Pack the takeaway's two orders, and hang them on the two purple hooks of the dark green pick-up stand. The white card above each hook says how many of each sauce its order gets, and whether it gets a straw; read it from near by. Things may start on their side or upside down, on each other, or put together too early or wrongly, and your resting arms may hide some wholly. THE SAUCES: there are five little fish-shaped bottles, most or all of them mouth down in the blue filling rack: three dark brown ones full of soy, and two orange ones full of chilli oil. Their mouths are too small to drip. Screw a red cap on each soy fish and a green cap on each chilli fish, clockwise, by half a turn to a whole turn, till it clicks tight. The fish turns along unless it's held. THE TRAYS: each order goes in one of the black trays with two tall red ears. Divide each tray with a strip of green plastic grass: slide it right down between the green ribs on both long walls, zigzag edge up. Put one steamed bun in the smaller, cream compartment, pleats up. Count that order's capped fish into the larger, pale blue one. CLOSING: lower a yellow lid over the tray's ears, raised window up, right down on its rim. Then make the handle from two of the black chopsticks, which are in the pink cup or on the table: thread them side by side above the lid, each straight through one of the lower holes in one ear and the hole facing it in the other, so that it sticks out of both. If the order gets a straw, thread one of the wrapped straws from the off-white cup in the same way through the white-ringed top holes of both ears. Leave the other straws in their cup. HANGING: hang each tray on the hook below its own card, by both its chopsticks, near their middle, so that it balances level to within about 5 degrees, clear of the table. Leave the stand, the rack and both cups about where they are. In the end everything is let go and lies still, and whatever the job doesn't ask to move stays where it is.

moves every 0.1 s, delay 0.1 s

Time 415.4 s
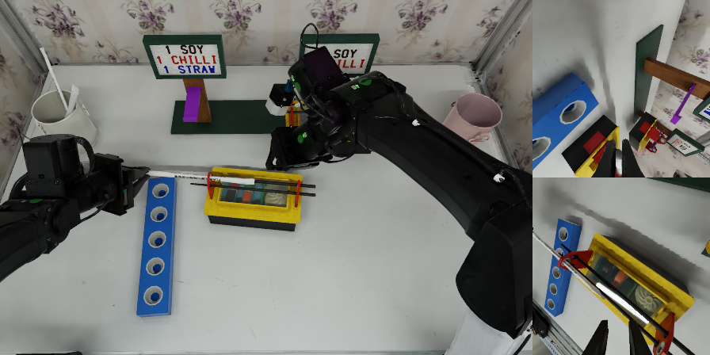C561 R503643337450586512582542539017 L446652341543561567506424565005

L517500497500494500497
L513501497500494500497
L511501496500494500497
L510501496501495500497
L510501496501497500497
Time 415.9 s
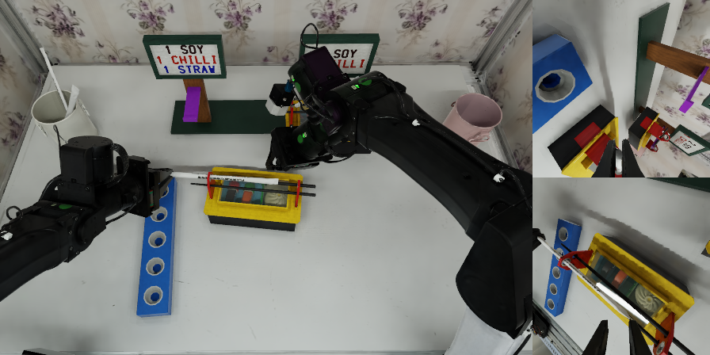C561 R503643337450586512582542539017 L455652340542561567505424565005

L507501497501497500497
L506502497
L506502497
L506502497
L506502497
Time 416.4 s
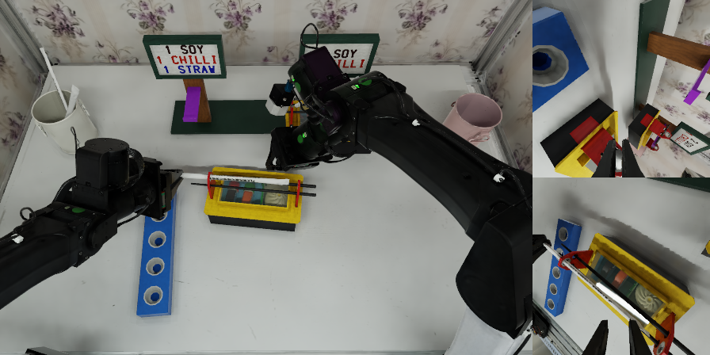C561 R503643337450586512582542539017 L458652339541561568504424565005

L505503497500499500497
L504503498
L503503498
L502502498
L499502499
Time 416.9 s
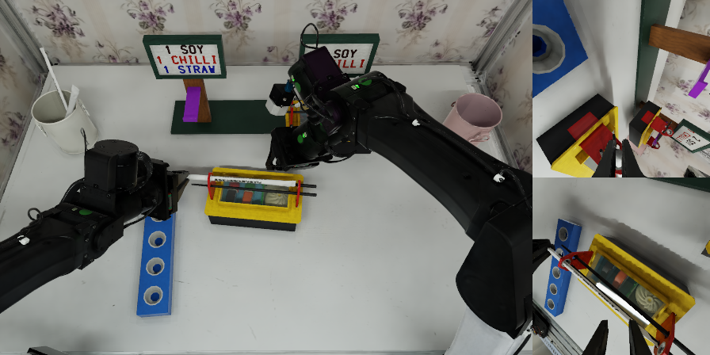C561 R503643337450586512582542539017 L461652339542561568505424565005

L498502499
L498502499
L498502499
L498502499
L498502499
L498502499
L498502499
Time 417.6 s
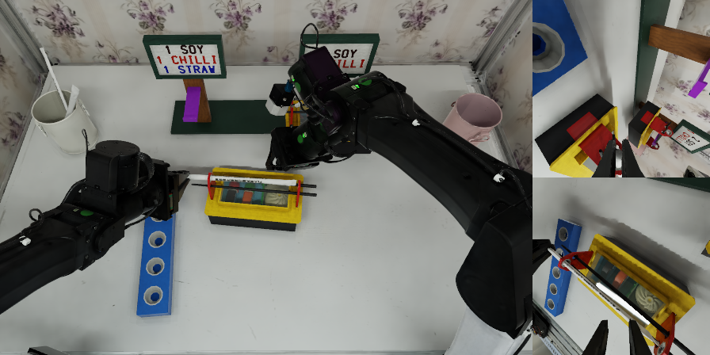C561 R503643337450586512582542538017 L461652339541560569504424564005

L499502498
L499502498
L499502498
hold
hold
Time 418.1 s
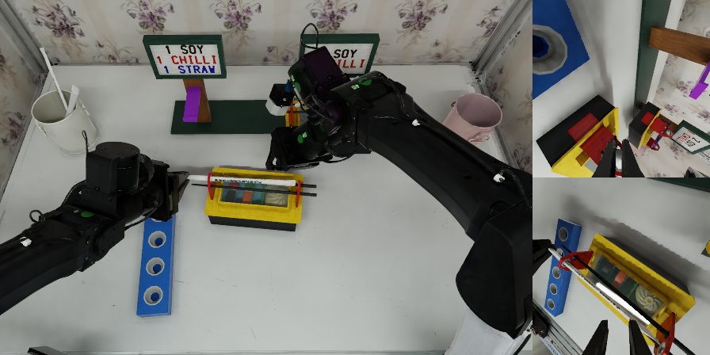C561 R503643337450586512582542538017 L461653338541560569504424565005

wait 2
L500500500
L501500500
L502500500500501500497
L503501500
L504501500500502500497
L505501500
L507501501
L508501502499503501497
L509501501
L510501502
L510501501500501501497
L510501501
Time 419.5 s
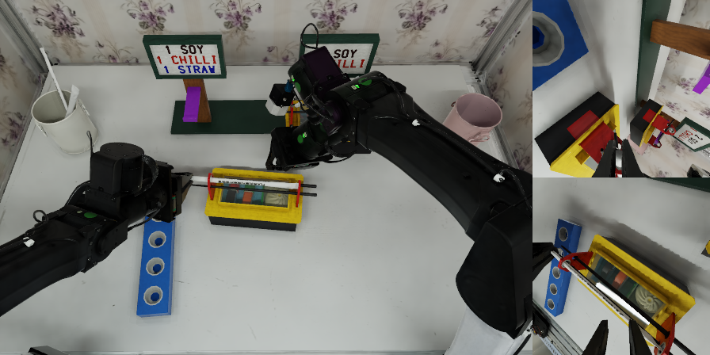C561 R503643337450586512582542538017 L463653338542560568506424564005

L508501501
L507501501
L505501501
L504501502
L504501502
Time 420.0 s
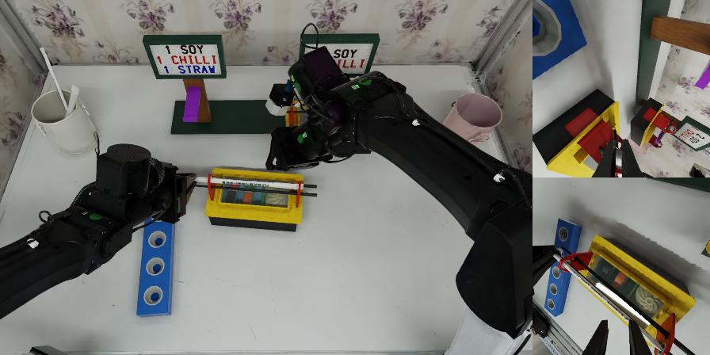C561 R503643337450586512582542538017 L465653338541560568505423564005

L504501502
L503501502
L503501502
L502501501
hold
hold
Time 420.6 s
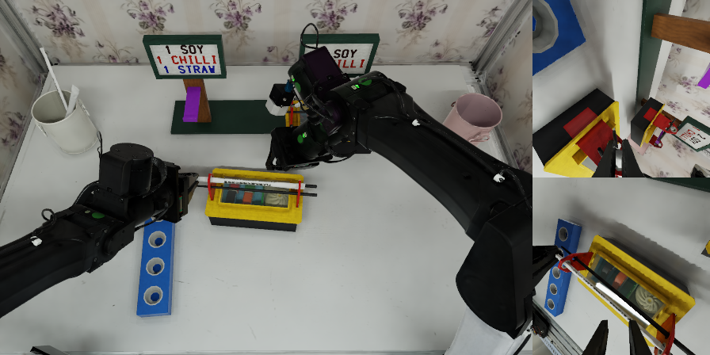C561 R503643337450586512582542538017 L465653338541560568505424564005

hold
L502500500
L503500500
L506499499
L507499499
L508499499
L506500499
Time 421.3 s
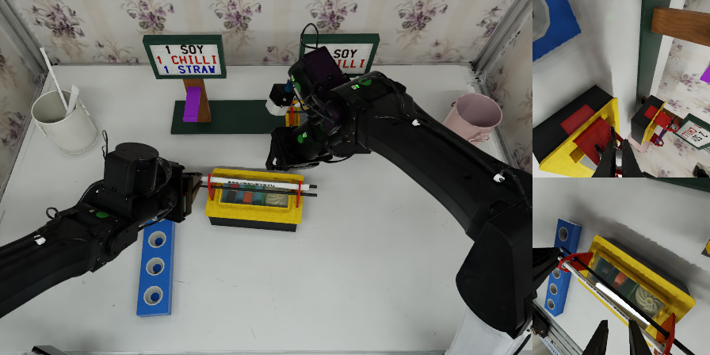C561 R503643337450586512582542538017 L468652338542560568507423564005

L506500499
L506501499
L505501500
L503501500
hold
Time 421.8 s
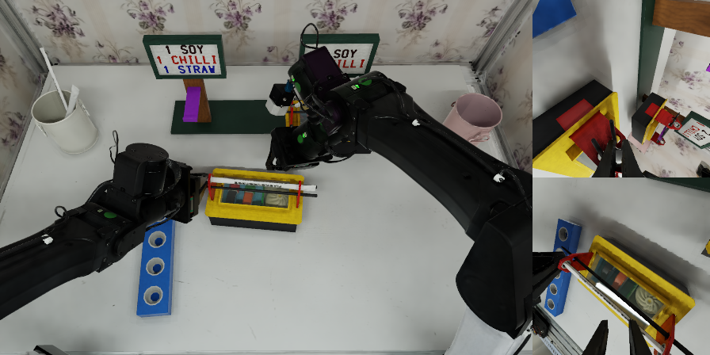C561 R503643337450586512582542538017 L471653338542561568507424564005

hold
hold
L500500500500498499514
L499500500500498499511
L499500500500499499508
hold
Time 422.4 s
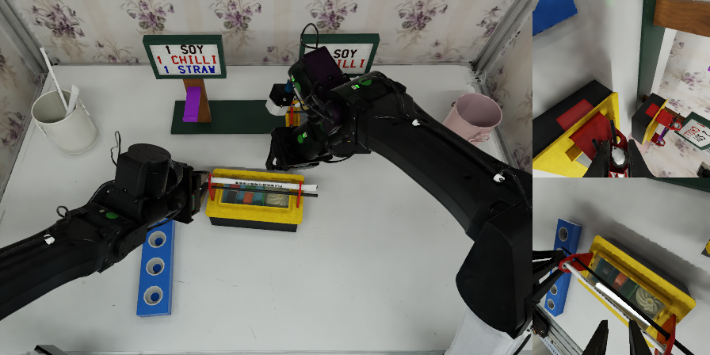C561 R503643337450586512582542538017 L471653337541561568506424565015

hold
hold
R500485500 L495494494
R500470500 L492488488
R505446497501500499500 L497480478502503507500
R510434494501500498500 L504473471504506514500
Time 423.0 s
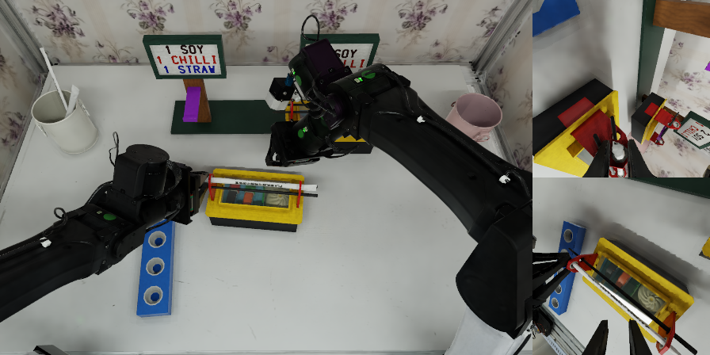C561 R502634338449585515581542540017 L470650336541560568506423564015

R533450481502501493500 L524476471509513531500
R554472469503501488500 L541478476514519545500
R577497459506502483500 L549486483520522556500
R587502459511502482500 L544497487524522562500
R586510462515500482500 L537514489527521565500
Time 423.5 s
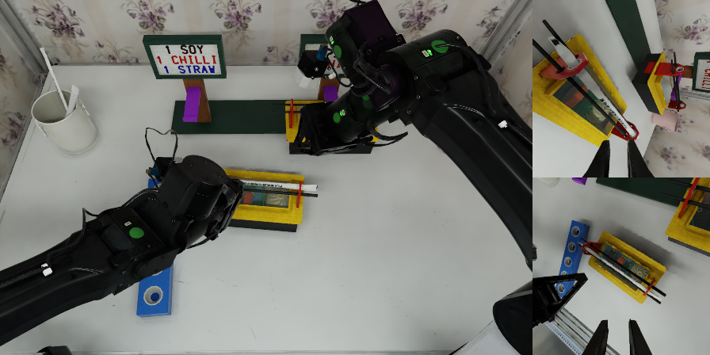C561 R521620327458588522586531540017 L493641324535563570555426539015

R582518468516499482500 L536519491529521566500
R574531475515499482500 L536522494531520564500
R569539480514498482500 L538520496532520561500
R552533488512497486500 L527511501527515547500
R537523495511497489500 L518501504522510535500
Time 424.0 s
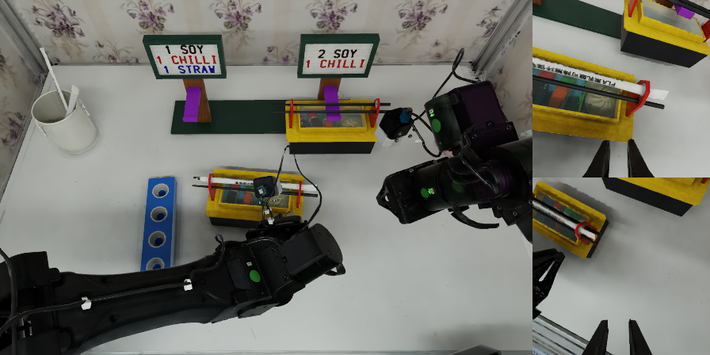C561 R552632311477591535592508539017 L513656315516556582598481494015

R518509504509496493500 L507489507516504520500
R508503507506496495500 L501485509511500511500
R503500507504497497500 L498488507507499506500
R502501505502498498500 L498492505505499505500
R502501504 L498494504503499504500
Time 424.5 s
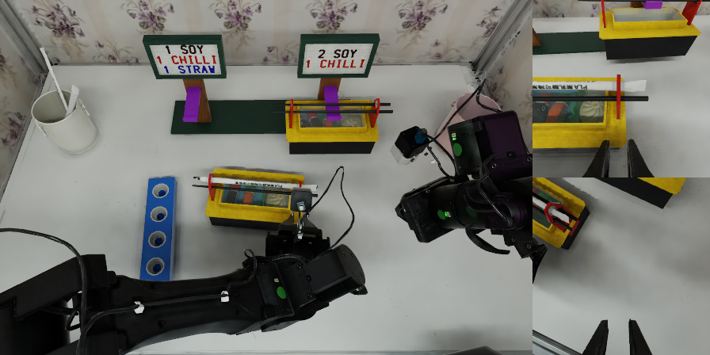C561 R555634311480589540591501542017 L516655317513548587599496488015

R502502503 L498495504503499503500
R502502502 L498497503502499503500
R501502502 L498499501
R501502501
R500502500
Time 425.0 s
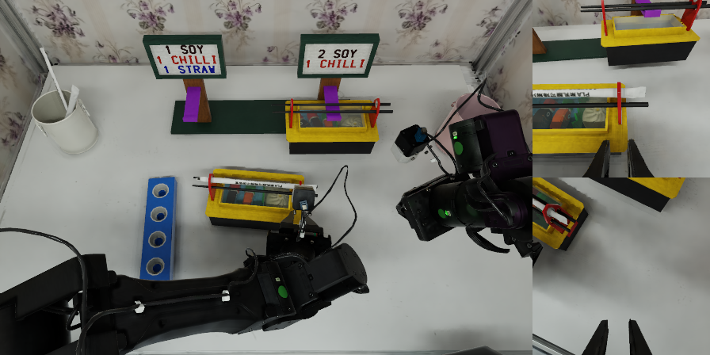C561 R556634312481589541590499543017 L516653317511545588599499488015

L499502500
L499502499
hold
hold
hold
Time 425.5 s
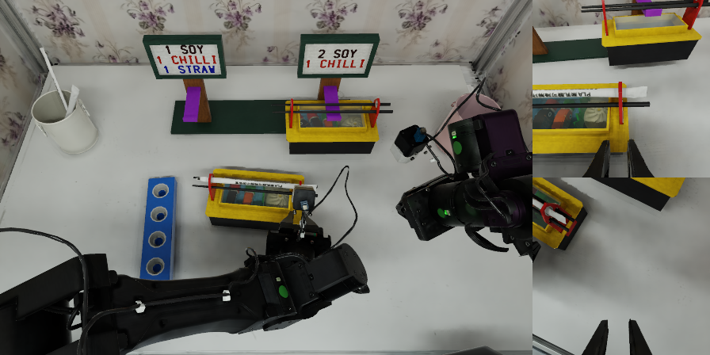C561 R556634312481589541590499543017 L515653317510546588599500488015

hold
L501502505
L502504510
L503507515
L503508520
L504508520499501497500
L506504514499501496500
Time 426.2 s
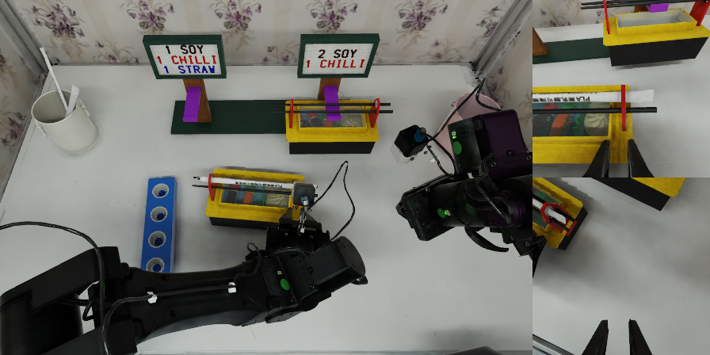C561 R556634312481589541590499543017 L515657322508546589599502490015

L507502511499502496500
L508502510500502496500
L506503511500502497500
L505504511499502497500
L505503510499502497500
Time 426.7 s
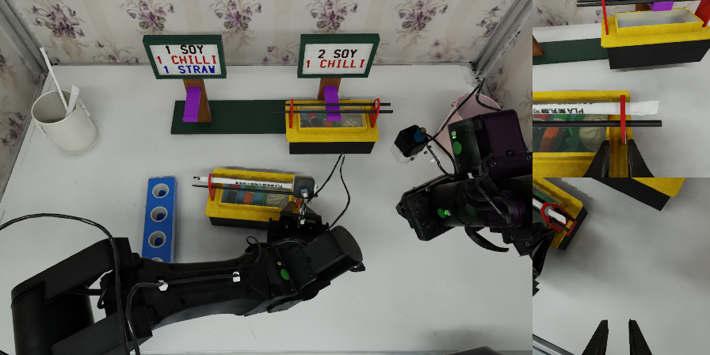C561 R556634312481589541590499543017 L515658325508546588599502490015

L506502509499502497500
L506502509500502497500
L505502507500502497500
L504501505500501497500
L504500504499501497500
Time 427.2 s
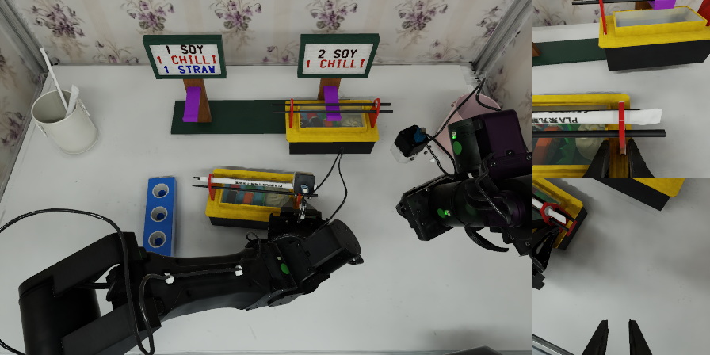C561 R556634312481589541590499543017 L516659327509545589599501489015

L503500503
L503501503
L502501503
L502501502
L502500501
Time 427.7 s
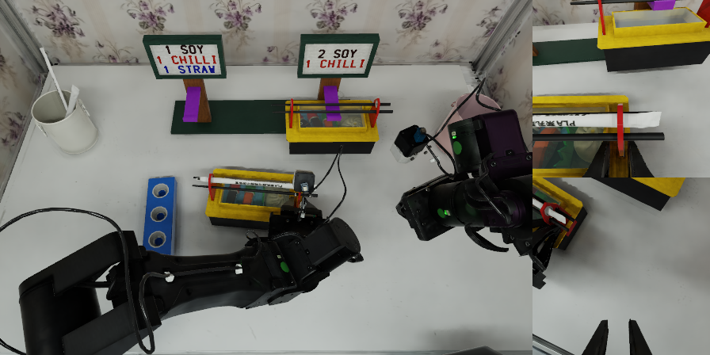C561 R556634312481589541590499543017 L516659328510546588599500489015

L502500500
hold
hold
hold
hold
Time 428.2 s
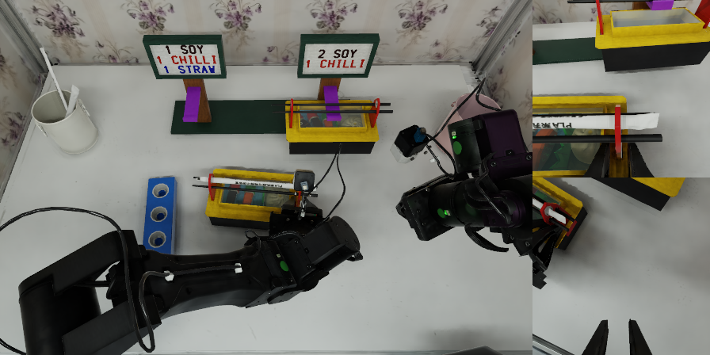C561 R556634312481589541590499543017 L517659328511546588599499488015

L500500500500500500486
L500500500500500500486
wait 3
L500493500
L500487500
L499474501
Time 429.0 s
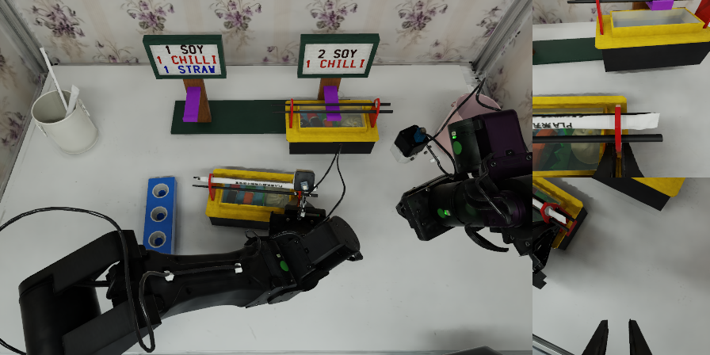C561 R556634312481589541590499543017 L517659328511547588599499488004

L497462501
L484458507501499500498
L470455514503497499498
L472460514504497499498
L466472514504497501498
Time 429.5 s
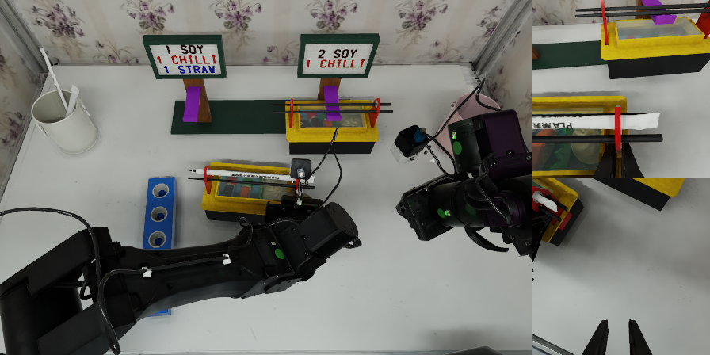C561 R556634312481589541590499543017 L512651332510548587599497490004

L464484513503498502498
L458488515502498502498
L466482515504498500498
L469476517505498498498
L471474518506499497498
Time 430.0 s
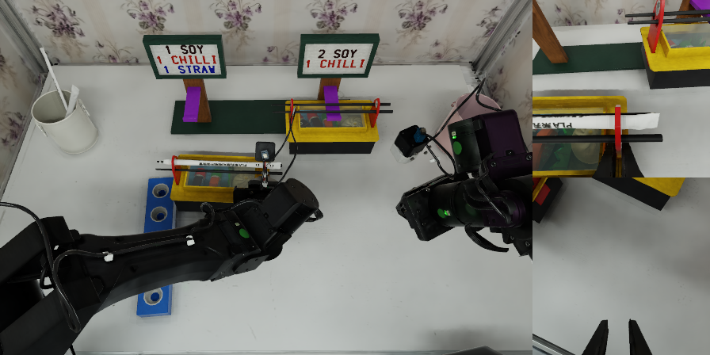C561 R556634312481589541590499543017 L498653338504551586600501495004

L465477520506499498498
L471478516506499499498
L474481517505499499498
L481482517505500499498
L483481518505500498498
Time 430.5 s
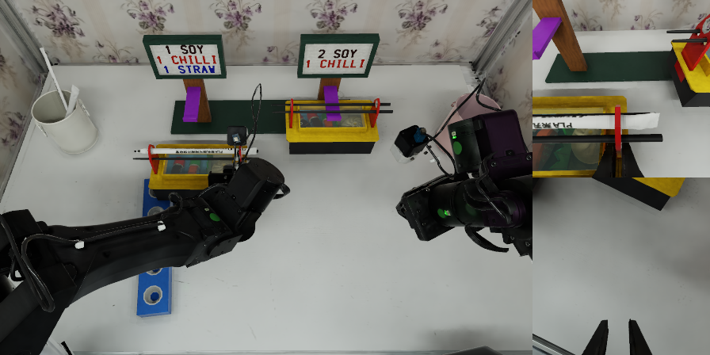C561 R556634312481589541590499543017 L487652345502551586600500498004

L486481514505500499498
L493482513505501499498
L498482512505502499498
L500482514506501499498
L500481515506501499498
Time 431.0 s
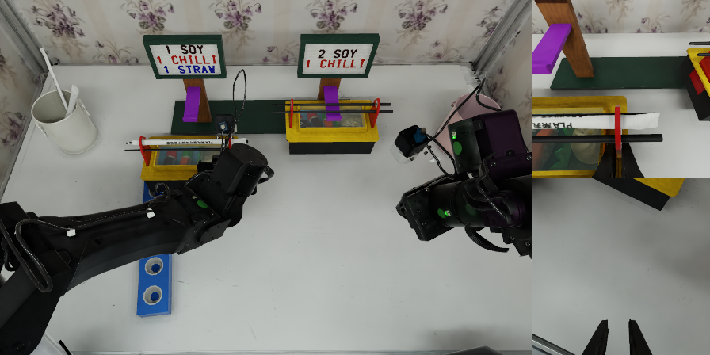C561 R556634312481589541590499543017 L483652350501551586600499499004

L502481516506501499498
L503481514506501499498
L503481514506501499498
L503482514506500500498
L503482514506500499498
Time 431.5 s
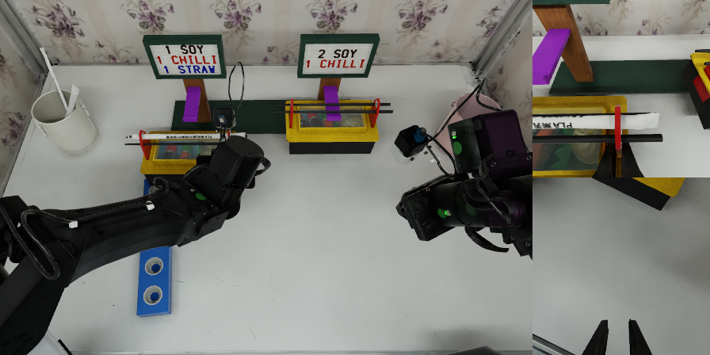C561 R556634312481589541590499543017 L483652353502551586600499498004

L502482511506500499498
L502481508506500499498
L502481507506500499498
L502481507506500499498
L502481507506500499498
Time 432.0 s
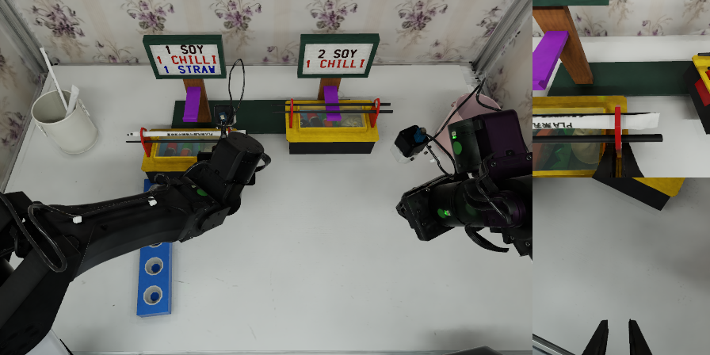C561 R556634312481589541590499543017 L483652355502551586600499498004

L502482506506500499498
L500485504504500499498
L499489502503499500498
L498492501
L498492500
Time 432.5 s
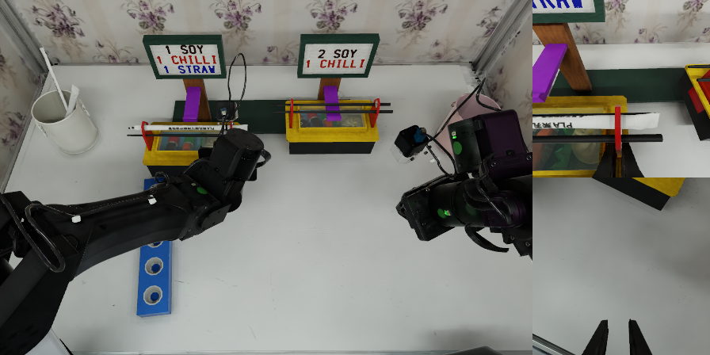C561 R556634312481589541590499543017 L484649356503548588600499497004

L498493500
L499494500
L499495500
L500496499
L500498499
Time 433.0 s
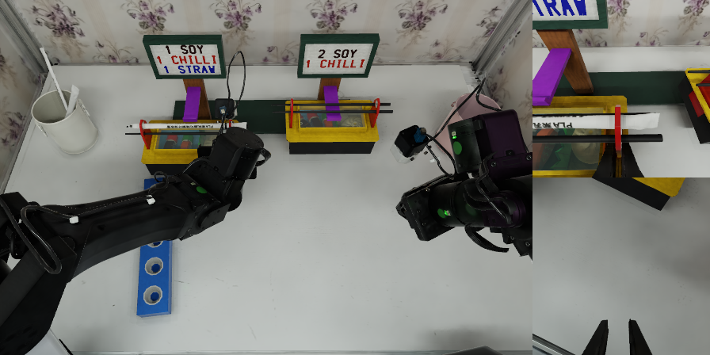C561 R556634312481589541590499543017 L484648356502547588600499498004

hold
hold
L501502499
hold
L501502499
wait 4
L500500500
L500498500
L500495500
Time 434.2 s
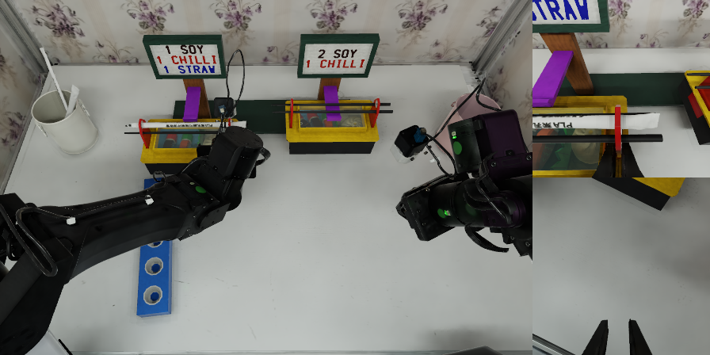C561 R556634312481589541590499543017 L484647356502547588600499498004

L500492500
L500491504
L499491508
L499494514
L497499519
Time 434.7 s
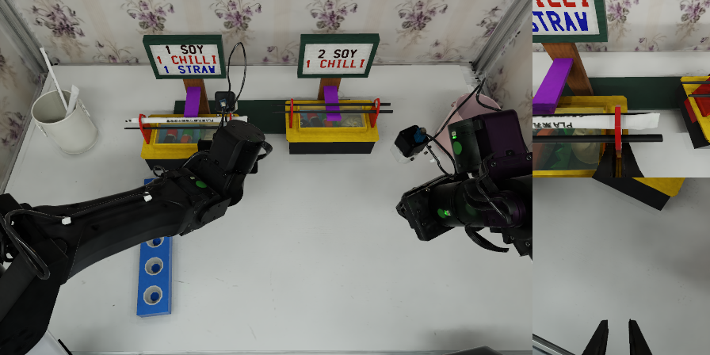C561 R556634312481589541590499543017 L484644358502546589600498499004

L497503523
L498503527
L500504522
L501505518
L502507516
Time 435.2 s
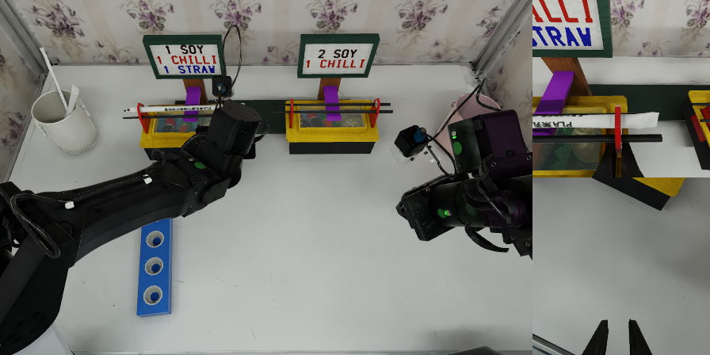C561 R556634312481589541590499543017 L483643364501547588600498500004

L502507516
L502510513
L502513510
L503516508
L503516507
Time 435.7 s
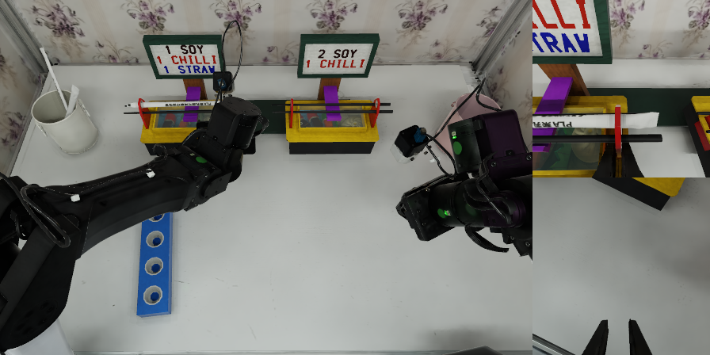C561 R556634312481589541590499543017 L483644367501546589600499500004

L502517506
L501518505
L500519504
L500519504
L500519503498502501498
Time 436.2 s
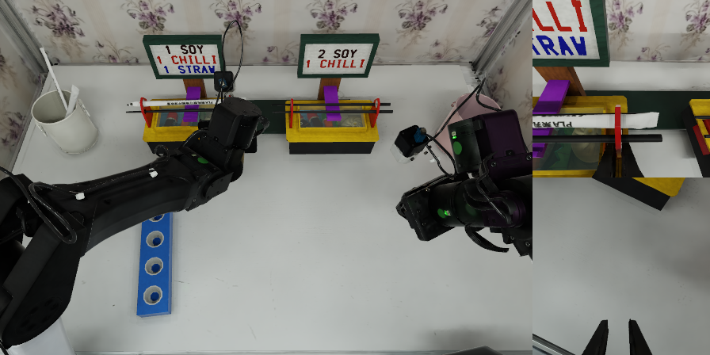C561 R556634312481589541590499543017 L484644367501545589600498500004

L500519503498502501498
L500519503498502501498
L500519503498502501498
L499518501497502502498
L499514499497501502498
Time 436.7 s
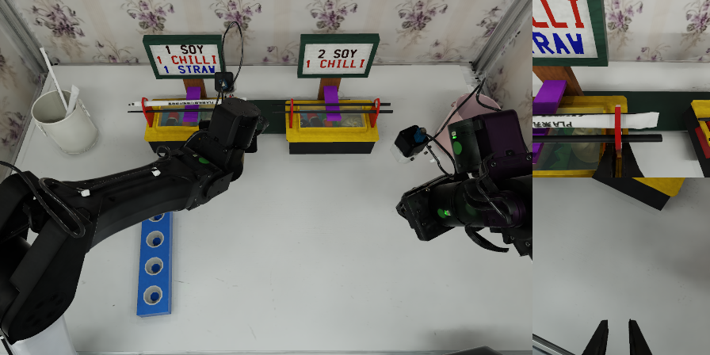C561 R556634312481589541590499543017 L484646369502546589600498499004

L500507498
L500503498
L500502498
L500502499
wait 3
L500501499500500500518
L500501499500500500518
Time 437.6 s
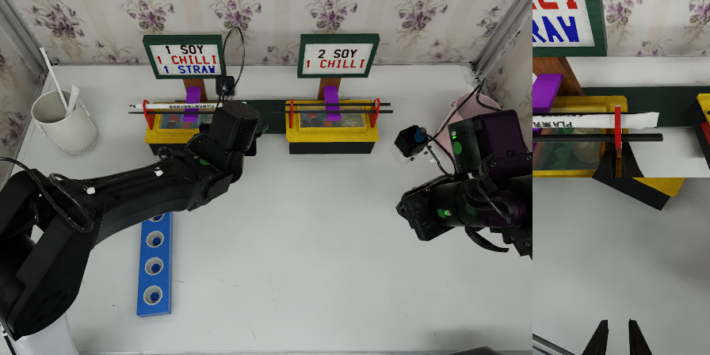C561 R556634312481589541590499543017 L484648368502546589600499498007

L500501499500500500513
L500503498
L499503498
L499503498
L499502495
L500500493
L500494487
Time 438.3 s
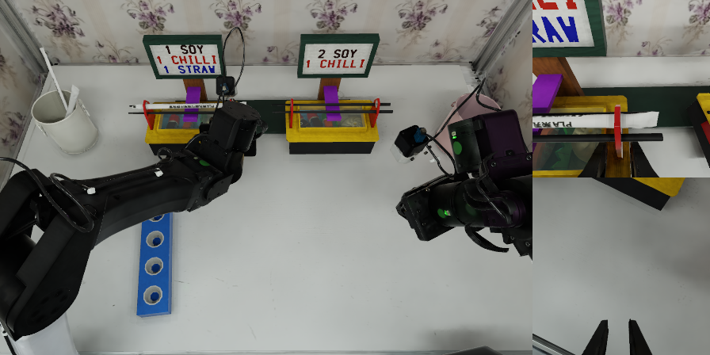C561 R556634312481589541590499543017 L483649368502547588600500498020

L500488482
L499483476
L500480476
L499479479
L498482482
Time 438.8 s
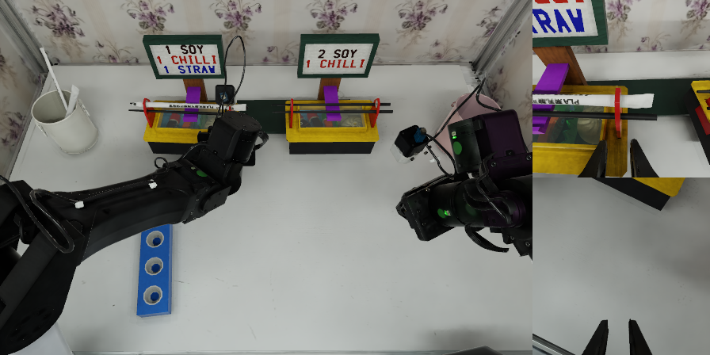C561 R556634312481589541590499543017 L483646361502546589600500497020

L498486484
L498490488
L498490489
L498490489
L498488488
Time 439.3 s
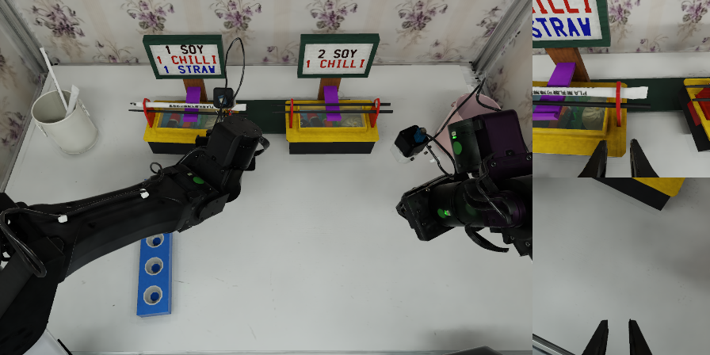C561 R556634312481589541590499543017 L483644358501547588600501498020

L499487488
L499488490
L498490492
L498492494
L498493495
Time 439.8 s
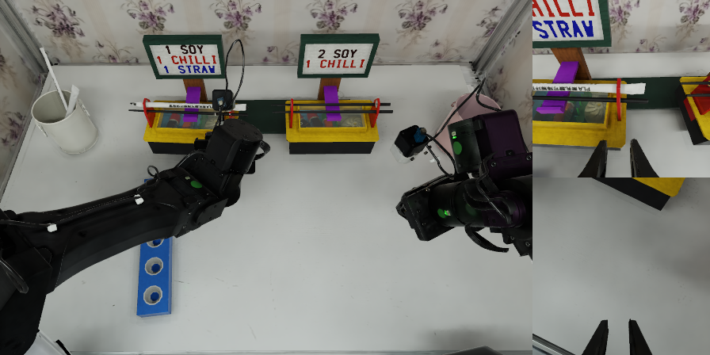C561 R556634312481589541590499543017 L483642355501547589600500498020

L499493495
L499492496
L499493496
L499495498
hold
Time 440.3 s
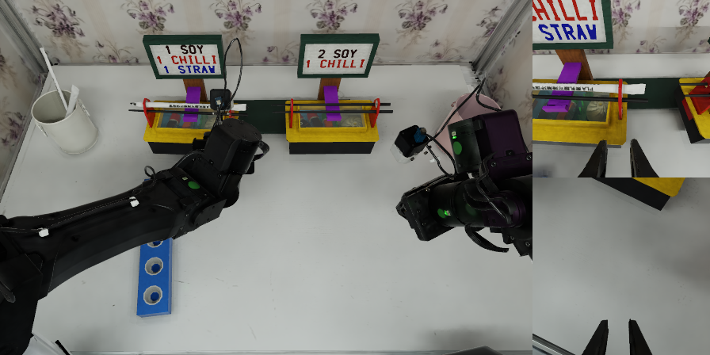C561 R556634312481589541590499543017 L483640354502546589600499499020

hold
L500502500
hold
hold
hold
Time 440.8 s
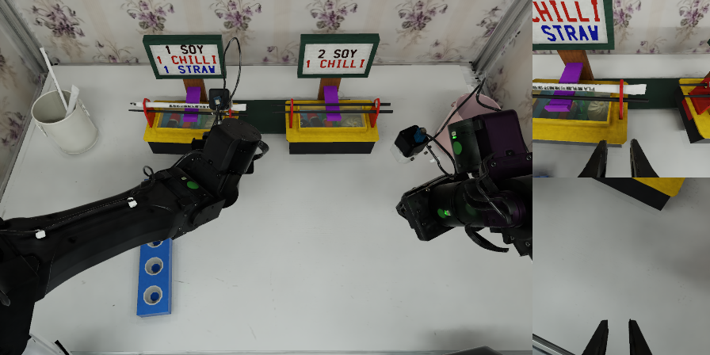C561 R556634312481589541590499543017 L483640354501546589600499499020

hold
hold
hold
hold
hold
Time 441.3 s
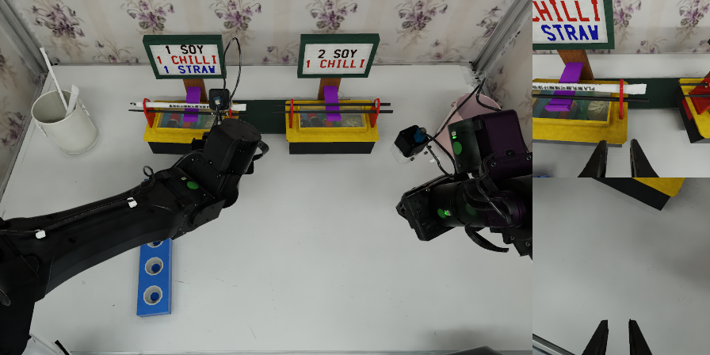C561 R556634312481589541590499543017 L483640354501546589600499499020

hold
hold
hold
hold
hold
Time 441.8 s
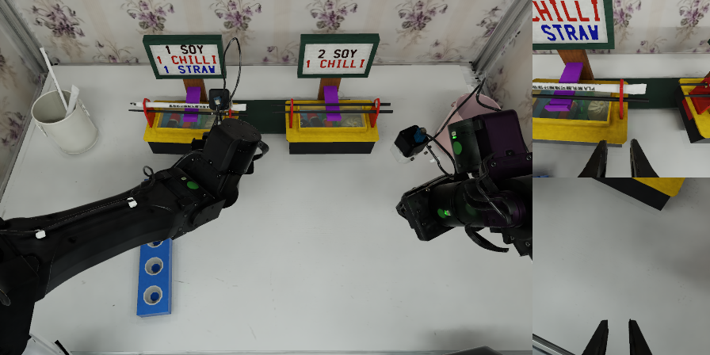C561 R556634312481589541590499543017 L483640354501546589600499499020

done
